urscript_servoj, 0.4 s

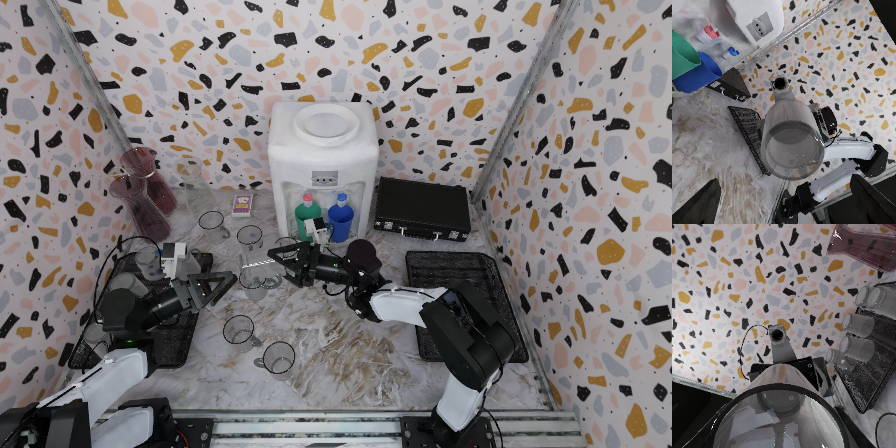R joints 39 101 49 60 -44 84, 293 70 258, 14 98 10, 24 7 -97, 70. L joints 4 62 14 62 65 -75, 251 166 245, 48 -87 12, -46 -14 88, 97. Camera -127 -31 872, 65 -3 -76, -1 -100 4
servoj([0.6795, 1.7549, 0.8609, 1.0516, -0.7702, 1.4626]) # right
rq_move(72) # right
servoj([0.0699, 1.0822, 0.2460, 1.0774, 1.1345, -1.3052]) # left
rq_move(4) # left

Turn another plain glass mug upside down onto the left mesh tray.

servoj([0.6789, 1.7593, 0.8576, 1.0366, -0.7712, 1.4549]) # right
rq_move(119) # right
rq_move(0) # left
